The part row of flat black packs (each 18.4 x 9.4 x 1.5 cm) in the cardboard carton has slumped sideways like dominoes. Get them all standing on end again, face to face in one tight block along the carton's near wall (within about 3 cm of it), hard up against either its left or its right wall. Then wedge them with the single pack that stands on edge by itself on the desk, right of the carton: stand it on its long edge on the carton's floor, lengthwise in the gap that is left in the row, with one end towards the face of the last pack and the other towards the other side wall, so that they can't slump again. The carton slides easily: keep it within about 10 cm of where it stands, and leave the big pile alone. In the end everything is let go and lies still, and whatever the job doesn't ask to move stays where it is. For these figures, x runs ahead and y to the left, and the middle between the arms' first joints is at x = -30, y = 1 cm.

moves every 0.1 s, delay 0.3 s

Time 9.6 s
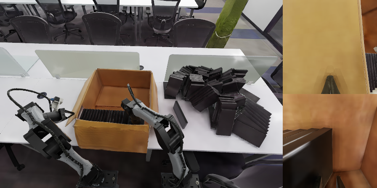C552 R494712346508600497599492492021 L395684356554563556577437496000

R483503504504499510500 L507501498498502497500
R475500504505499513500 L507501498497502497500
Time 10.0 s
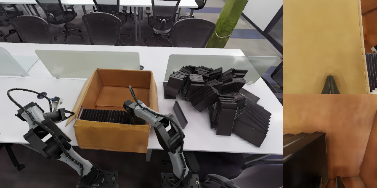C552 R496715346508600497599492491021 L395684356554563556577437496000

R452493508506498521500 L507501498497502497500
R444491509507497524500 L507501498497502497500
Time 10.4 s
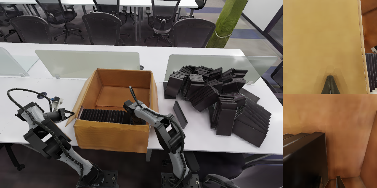C552 R496715346507600498599493491021 L395684356554563556577437496000

R429487510507496531506 L507502498497502497500
R431486510507496531507 L507501498497502497500
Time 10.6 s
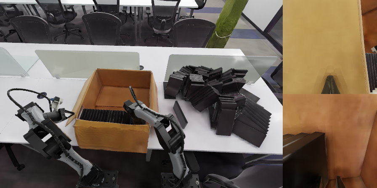C552 R495715346506600498599494490021 L395684356554563556577437496000

R437486510506496529500 L507501498497502497500
R440486509506496528505 L507501498498502497500
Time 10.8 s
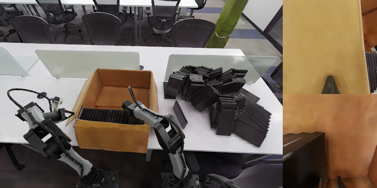C552 R490714346500600500600500491026 L395684356554563556577437496000

R441485508505495527500 L507501498498502497500
R442485507505495527505 L507501498497502497500
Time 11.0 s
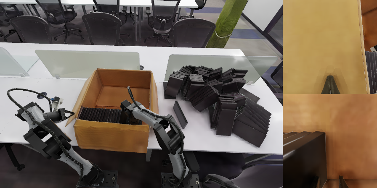C552 R486714347493600501599507491029 L395684356554563556577437496000

R444485506505495527500 L507502498497502497500
R443486505505495527500 L507502498497501497500
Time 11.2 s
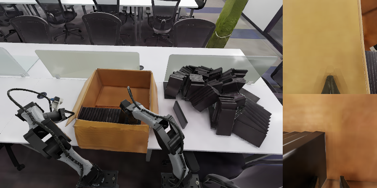C552 R482714347488599502599512491031 L395684356554563556577437496000

R444486504505495526500 L507502498497502497500
R443485504505495526505 L507502498497502497500
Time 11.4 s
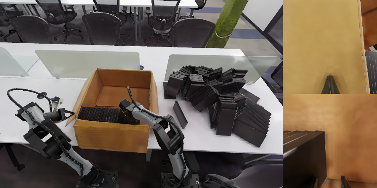C552 R479713348483598502598517491034 L395684356554563556577437496000

R443484504505494526505 L507502498497502497500
R442484504505494525500 L506502498497502497500
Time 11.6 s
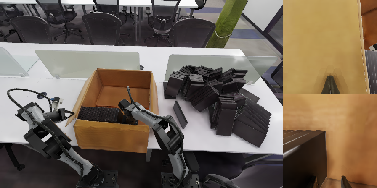C552 R476713348478597503597523491034 L395684356554563556577437496000

R443484504505494525500 L507502498497502497500
R444484504505494524500 L507502498497502497500
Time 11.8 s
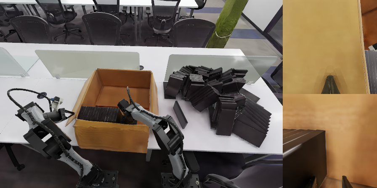C552 R473712348473596504596527492038 L395684356554562556577437496000

R451484504505494521500 L506502498497501497500
R450483504506494522500 L506502498497501497500
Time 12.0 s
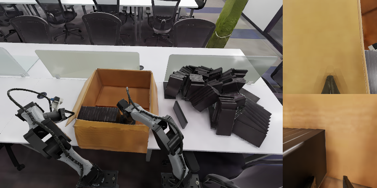C552 R469712349469595504595532492038 L395684356554562556577437496000

R447483504506494523500 L507502498497502497500
R444482504506493524500 L506502498497502497500
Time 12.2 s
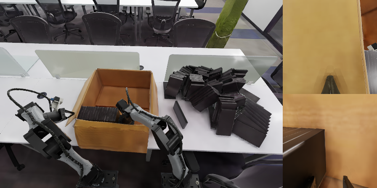C552 R469712349468595504594533492038 L395684356554562556577437496000

R442482504506493525500 L506502498497501497500
R439481504507493526500 L506502498497501497500
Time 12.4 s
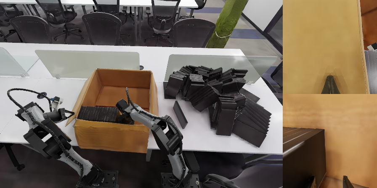C552 R469712349468595504594533492038 L395684356554562556577437496000

R436481505507492527500 L506502498497501497500
R436481505507492527500 L506502498497501497500
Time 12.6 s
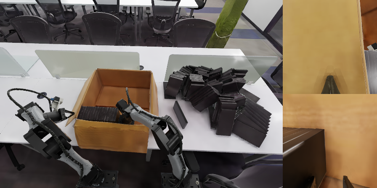C552 R469712349468595504594533491038 L395684356554562556577437496000

R436480505507492527500 L506502498497501497500
R436480505508491527500 L506502498497501497500
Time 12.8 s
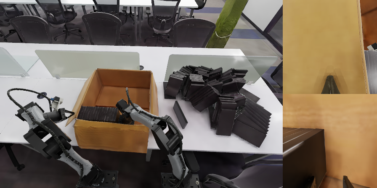C552 R469712349468595504594533490038 L395684356554562556577437496000

R436480505508491527500 L506502498497501497500
R436480505508491527500 L507502498497502497500
